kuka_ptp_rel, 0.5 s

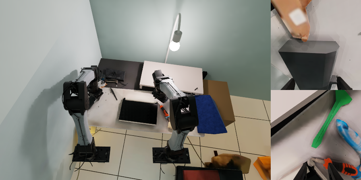R joints 11 103 71 -54 10 51, 336 -191 57, 11 -15 -98, -65 -76 5, 36. L joints 1 123 89 -65 -11 29, 366 271 20, -14 19 -97, -48 -87 -10, 69. Camera -121 -34 931, 51 2 -86, 2 -100 -1

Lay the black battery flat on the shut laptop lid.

R: PTP_REL {A1 -2.04, A2 5.85, A3 5.42, A4 -0.67, A5 1.41, A6 15.77}
R: GRIP(35.6)
L: PTP_REL {A1 0.12, A2 0.00, A3 -0.04, A4 0.00, A5 0.00, A6 0.00}
L: GRIP(70.0)
